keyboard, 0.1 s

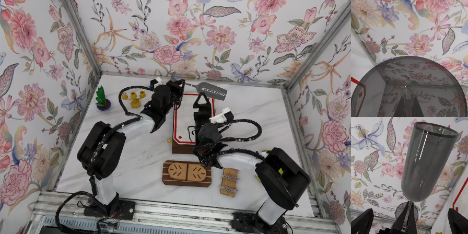R 123 641 492, 6 -10 99, 20 98 9, 94. L 40 645 600, 48 7 87, 3 -100 6, 7. Camera 899, 1 84 54, 100 -2 0

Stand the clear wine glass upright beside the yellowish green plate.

L> a1 f4 s1 k1 x7
